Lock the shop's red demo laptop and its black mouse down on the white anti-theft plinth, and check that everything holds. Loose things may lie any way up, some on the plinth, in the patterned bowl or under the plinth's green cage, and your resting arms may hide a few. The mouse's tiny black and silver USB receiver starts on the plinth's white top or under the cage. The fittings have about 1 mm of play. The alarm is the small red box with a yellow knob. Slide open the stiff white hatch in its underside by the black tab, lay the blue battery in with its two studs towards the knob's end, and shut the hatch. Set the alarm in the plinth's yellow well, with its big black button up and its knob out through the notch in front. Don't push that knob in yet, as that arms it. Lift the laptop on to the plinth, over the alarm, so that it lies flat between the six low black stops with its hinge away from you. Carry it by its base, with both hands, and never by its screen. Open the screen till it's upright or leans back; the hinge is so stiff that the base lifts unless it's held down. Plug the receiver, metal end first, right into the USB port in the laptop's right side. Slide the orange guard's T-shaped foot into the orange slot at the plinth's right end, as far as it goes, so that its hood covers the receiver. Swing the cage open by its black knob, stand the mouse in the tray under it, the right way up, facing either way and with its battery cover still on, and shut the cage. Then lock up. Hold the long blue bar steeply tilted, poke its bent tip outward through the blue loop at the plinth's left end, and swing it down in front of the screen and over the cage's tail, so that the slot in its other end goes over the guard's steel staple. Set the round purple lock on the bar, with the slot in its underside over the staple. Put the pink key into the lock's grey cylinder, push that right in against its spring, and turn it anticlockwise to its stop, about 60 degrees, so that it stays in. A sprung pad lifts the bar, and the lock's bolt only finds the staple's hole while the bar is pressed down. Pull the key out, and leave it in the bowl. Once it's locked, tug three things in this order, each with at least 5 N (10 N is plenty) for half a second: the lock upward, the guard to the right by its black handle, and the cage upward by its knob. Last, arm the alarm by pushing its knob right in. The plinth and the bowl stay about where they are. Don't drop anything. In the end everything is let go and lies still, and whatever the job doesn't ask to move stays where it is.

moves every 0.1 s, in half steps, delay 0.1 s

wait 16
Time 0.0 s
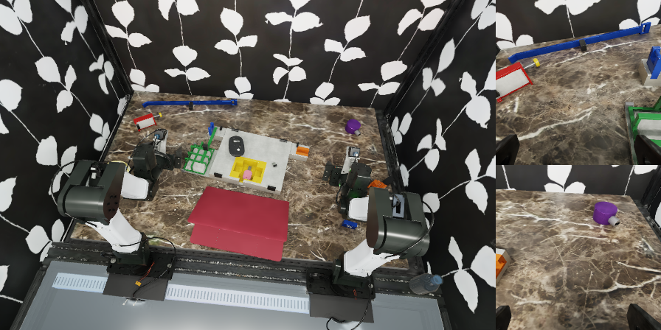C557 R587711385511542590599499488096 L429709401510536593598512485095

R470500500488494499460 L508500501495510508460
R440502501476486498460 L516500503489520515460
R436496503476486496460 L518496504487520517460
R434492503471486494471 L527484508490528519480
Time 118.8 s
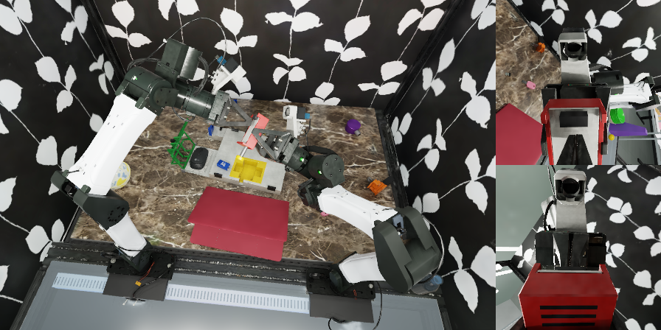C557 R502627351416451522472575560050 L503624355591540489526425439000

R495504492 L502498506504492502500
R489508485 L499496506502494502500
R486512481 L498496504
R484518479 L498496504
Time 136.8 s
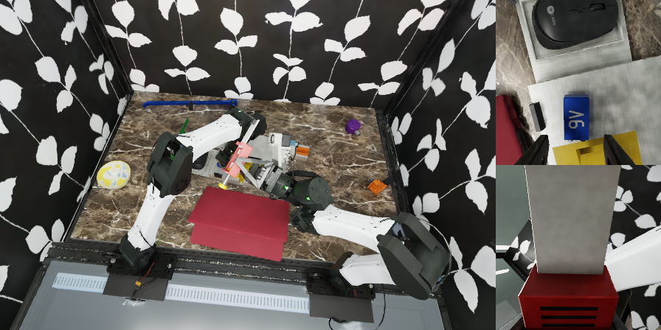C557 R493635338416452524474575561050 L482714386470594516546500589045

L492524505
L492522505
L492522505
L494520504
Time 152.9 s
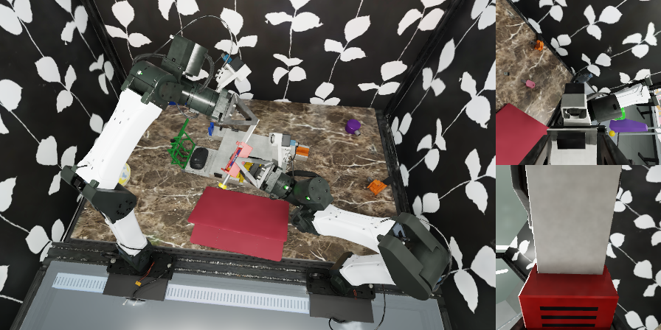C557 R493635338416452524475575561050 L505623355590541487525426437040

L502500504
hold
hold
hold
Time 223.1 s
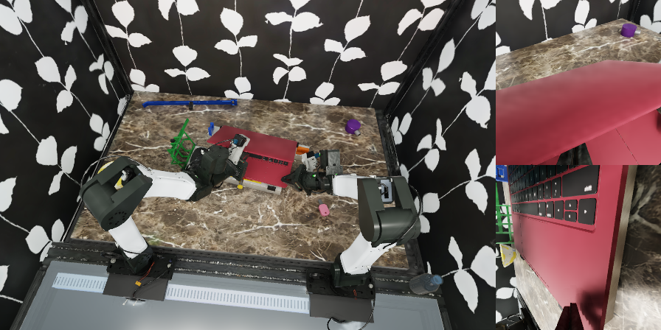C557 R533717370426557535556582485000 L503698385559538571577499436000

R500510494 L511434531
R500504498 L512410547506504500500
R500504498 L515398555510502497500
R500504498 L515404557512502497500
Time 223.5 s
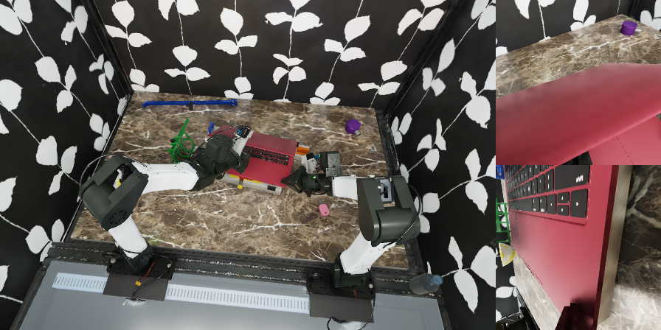C557 R533717370425557534556582485000 L505691390559542569576498435000

R500504498 L515416557510502497500
R500504498 L517432559508502499500
R500504498 L517442563506502500500
R500504498 L517446565508502499500
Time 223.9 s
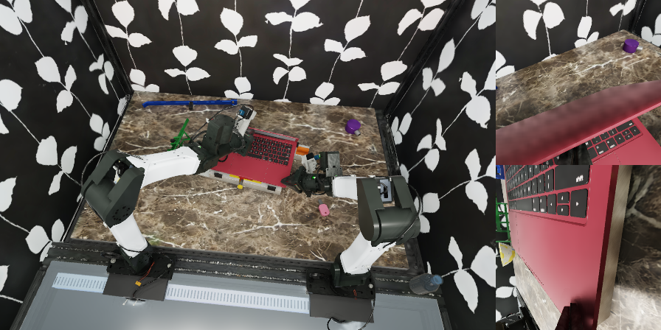C557 R533717370425557534556582485000 L507681399560541569576498435000

L518448569508504499500
L520452571508504499500
L520456573508502499500
L520462573508502499500
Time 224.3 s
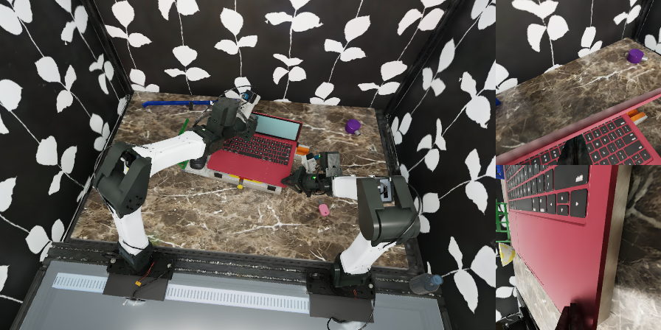C557 R533718370425557534556582485000 L511676410560540569576498435000

L518466573508502499500
L518470575508502499500
L518474575508502501500
L518482575508502501500
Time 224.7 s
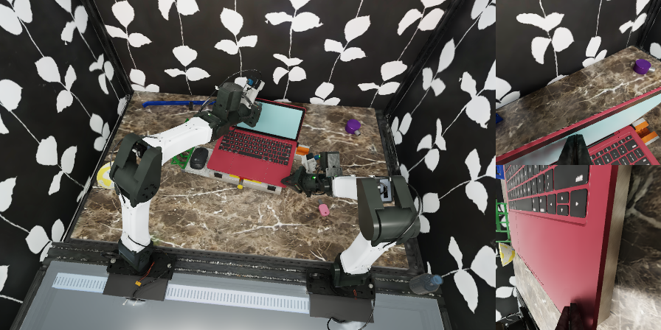C557 R533718370425557534556582485000 L514673421560539569576498435000

L518492575506502501500
L516506575
L514516575
L514528571
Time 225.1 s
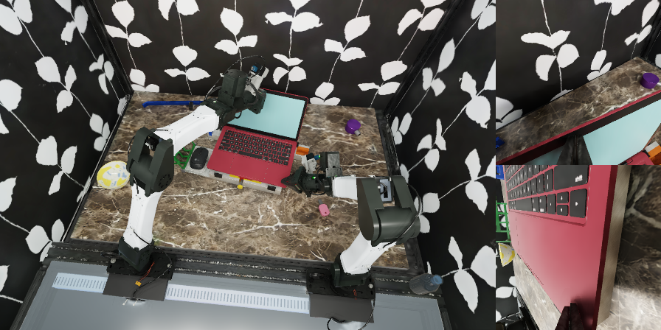C557 R533718370426557534556582485000 L518671434561536570576498435000

L511534563500502506500
L506534546499502506500
L503540536497502508500
L503540532497500508500
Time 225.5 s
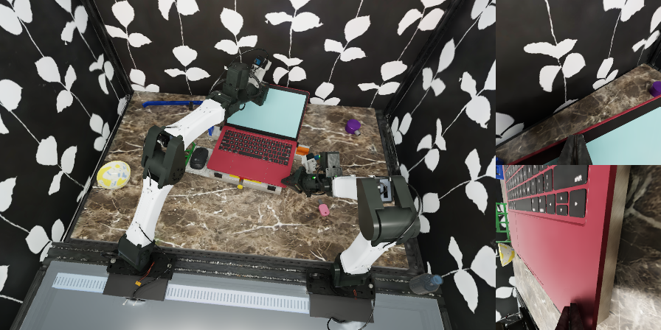C557 R533718370426557534556582485000 L520672442562535571576498435000

L503540532497500508500
L500546530497500508500
L498546522497500508500
L497544518497500508500
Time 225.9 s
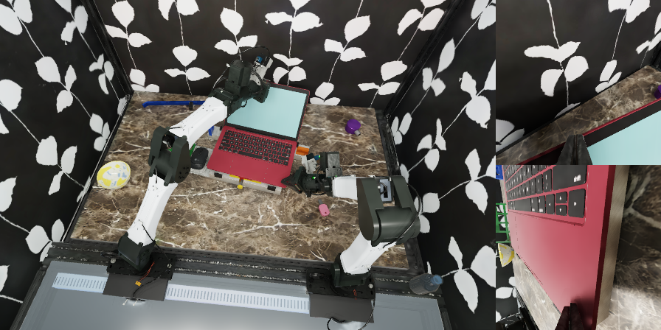C557 R533718370426557534556581485000 L522673446562534571576499435000

L496544518495500508500
L498546522495500508500
L498548522495500508500
L495548516495500508500
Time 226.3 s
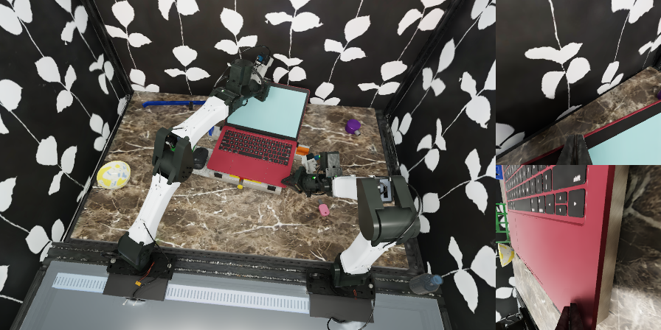C557 R533718370426557534556581485000 L522673449562534571576499435000

L493548511495500508500
L493544507495500508500
L493544507495500508500
L493544507495500508500
L493544507495500508500
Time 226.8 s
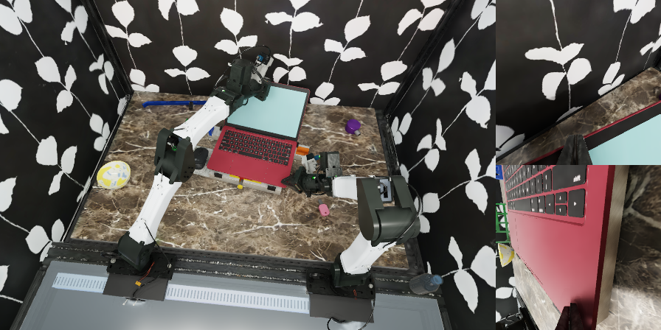C557 R533718370426557534556581485000 L522674449562533571576499435000

L495544506495500508500
L496540504495500506500
L498530500494500504500
L500516496
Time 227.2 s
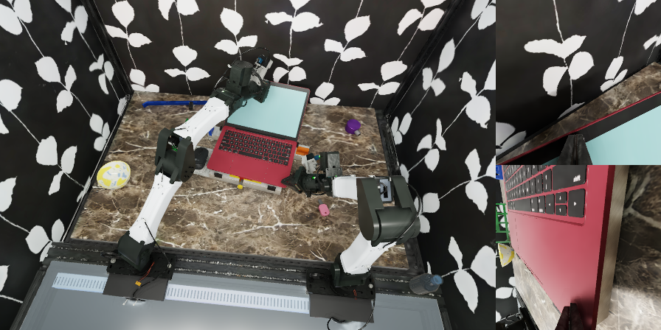C557 R533718370426557534556581485000 L522678450561536571576500435000

L502508496
L502506496
L502504496
hold
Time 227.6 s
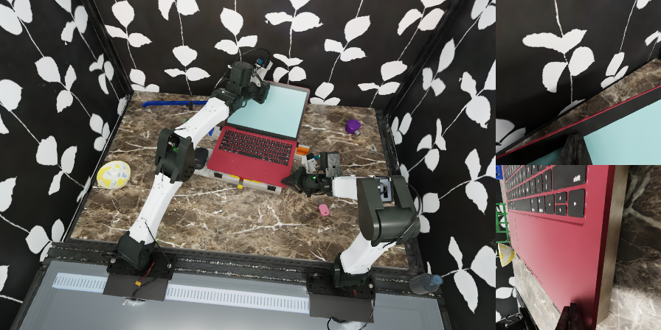C557 R533718370426557534556581485000 L521679450561537570576500435000

hold
L502496498
L502494498
L502494498
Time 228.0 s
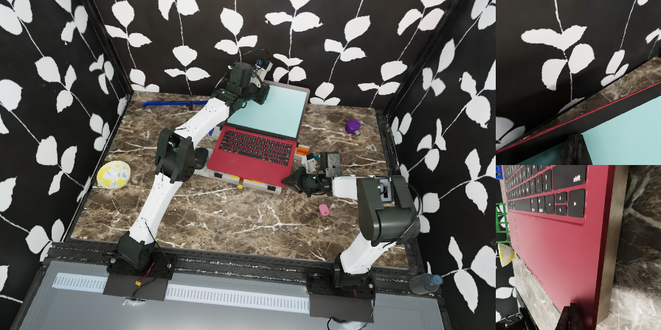C557 R533718370426557534556581485000 L521680450561538570576500435000

L502494500
L502490500
L502488500
L502488500
R502472500500500500527 L490484473502504502536
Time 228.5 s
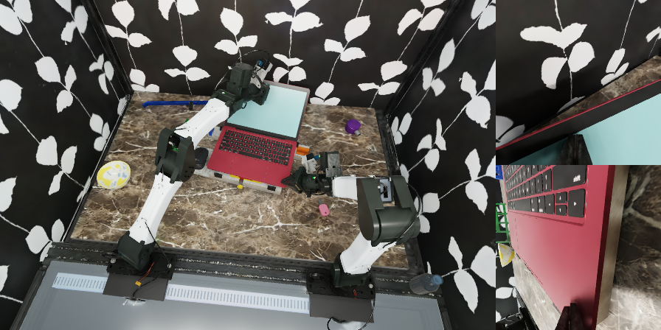C557 R533718370426557534556581485000 L521681450560538570576500435000

R504446500502498498527 L479478446500506504536
R508426499502498496519 L468468424500506504524
R522444498505492486500 L451432438508514505500
R527450508514484479500 L437400461515522507500
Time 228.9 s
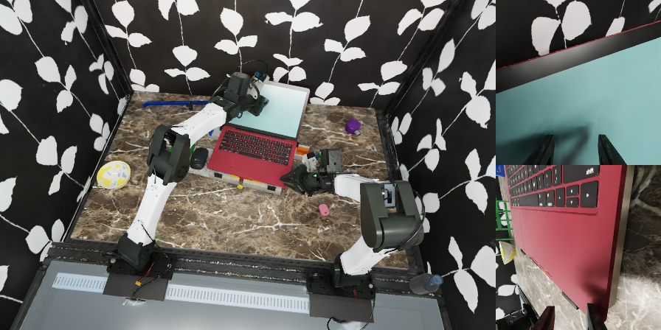C557 R534713368427561531558579482027 L516691440558551564575499433036

R529462510518480478500 L436392477519526506500
R531476506520476474500 L422414476511530513500
R535480505522472472500 L419444465504534520500
R529482508522474474500 L438462457500534520500
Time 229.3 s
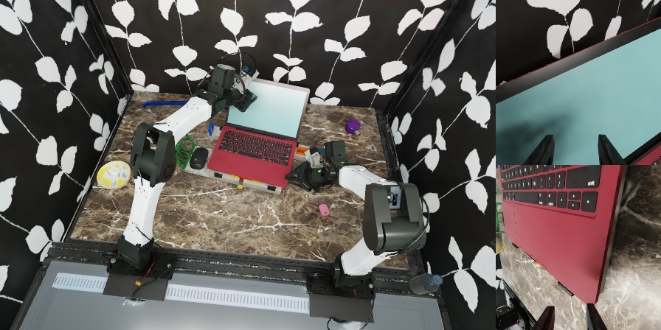C557 R538711367432568527569572490027 L503682439560552561568506427036

R531484511522472472500 L440464451498538520500
R533492509520472470500 L438458449498540520500
R531492511520474474500 L446446454501538516500
R533492511520474474500 L436438457503538516500
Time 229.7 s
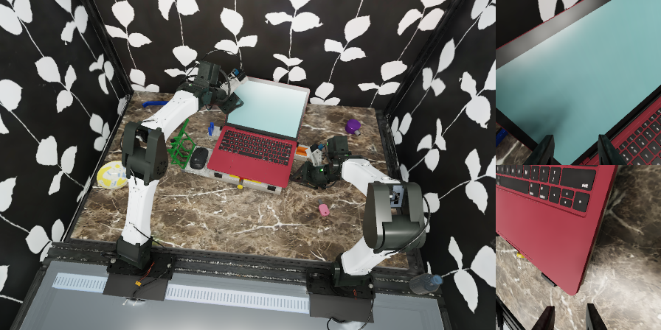C557 R543711367439576523579562502026 L491685435560564548556509418036

R535492511520472472500 L432446451501540518500
R531490515520476474500 L442452453501536516500
R534488517522474474500 L440470451497538518500
R533490515522474472500 L435490447494540521500
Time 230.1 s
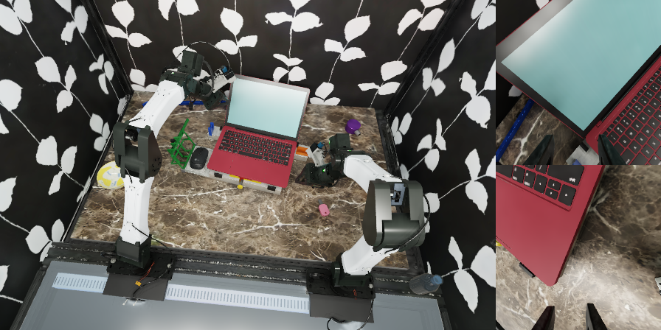C557 R548713366447583519585551514027 L480681432558570540544514411036

R532488517520476474500 L444498452494538519500
R534490519520474474500 L438522453490536521500
R536490521520474474500 L436540451486536521500
R534490521520476474500 L440540453486536519500
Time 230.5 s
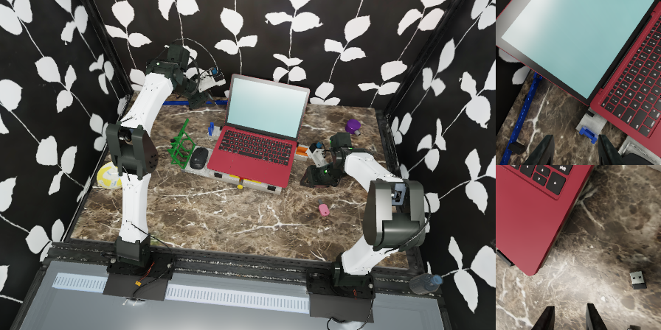C557 R553714365457588518589538526027 L469682428554578531529517406036

R534490519520476474500 L438540455488534519500
R532488519520474474500 L436540455488534519500
R534486521520474474500 L436542455490534519500
R534486523520474474500 L432546459490534521500
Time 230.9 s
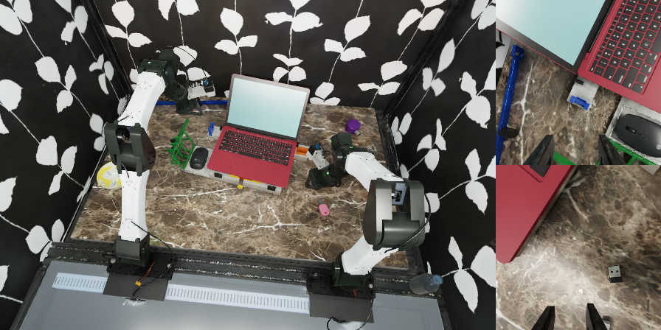C557 R557716364467593516589525538027 L458689424549585519514514402036

R534486525522476474500 L431550462490532523500
R534488525522476474500 L429554462490532523500
R532498525522478476500 L429554462490532523500
R532510523520478476500 L426558458488532523500
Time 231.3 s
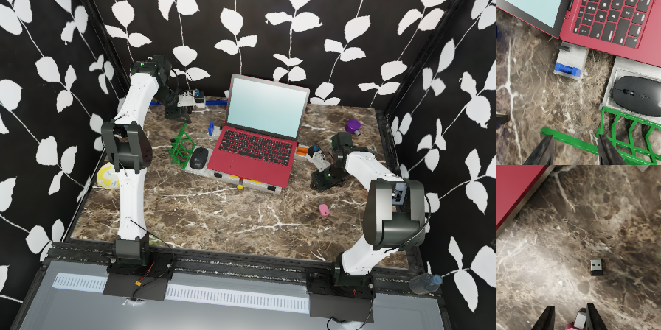C557 R562717365477596517587512548027 L447696421540591511499513401036

R528518522520480480500 L430558460486530521500
R522512522517484485500 L449546466487524517500
R512502525515490493500 L459538467487522513500
R506492528516494497500 L465532469489520511500
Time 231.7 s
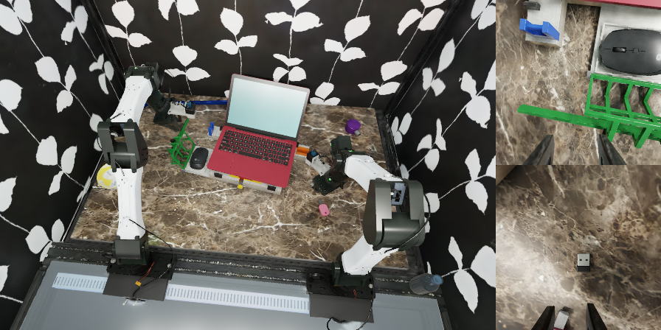C557 R566721364484597518583503555027 L437704419531595505487509401036

R502492524514496499500 L469530468489518509500
R502492520510498501500 L469528470489514509500
R500490520510498501500 L474522474489512507500
R499490518508498501500 L480516478490510505500
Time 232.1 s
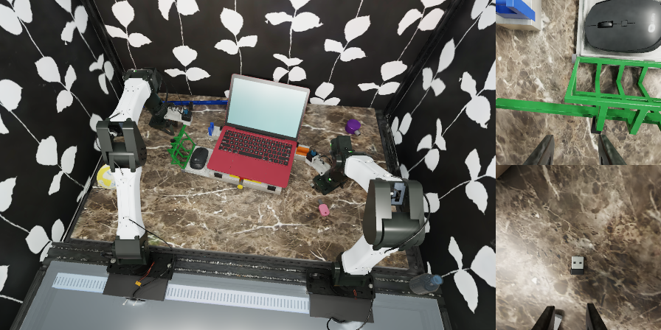C557 R566721366485597520583501556027 L432707417526597501480506402036

R499492514506500501500 L484516477490508503500
R499492510 L484516477490508503500
R499494506 L484516477490506503500
R496494504 L484514479492506501500
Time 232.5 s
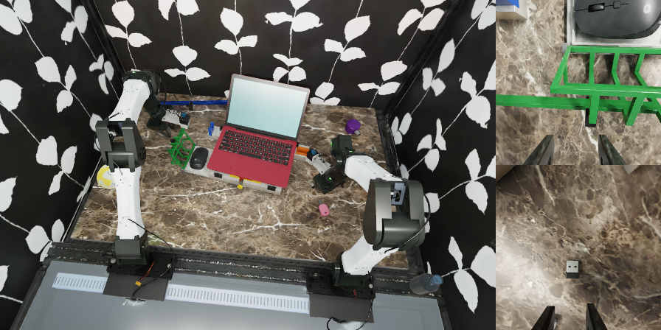C557 R566720367485596522582500557027 L430709416522597499476504403036

R496494504 L491510483492504501500
R496494502 L495504484494504499500
R498494502 L501500486494504499500
R498494502 L503500488494502497500
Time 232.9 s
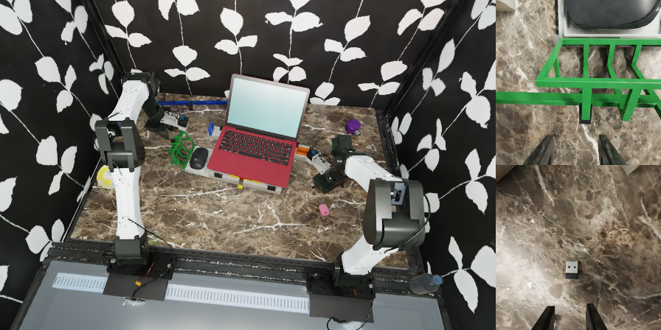C557 R566720367485596523582500557027 L428711415521598498475503403036

R498494502 L503498486494502497500
R498496502 L503498486494502497500
L503498488494500497500
L503498488494500497500
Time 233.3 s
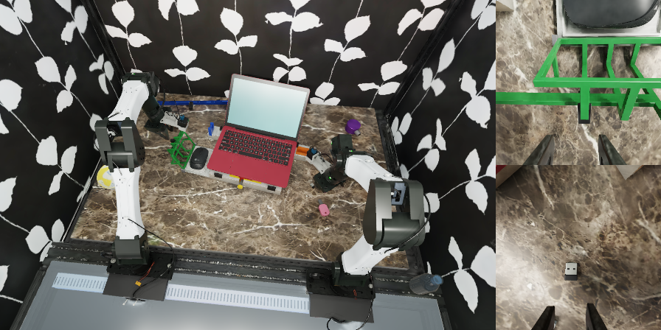C557 R566720368484596523582500557027 L428711414521598497474502403036

L503500492
L504498496
L504496502
L504496502
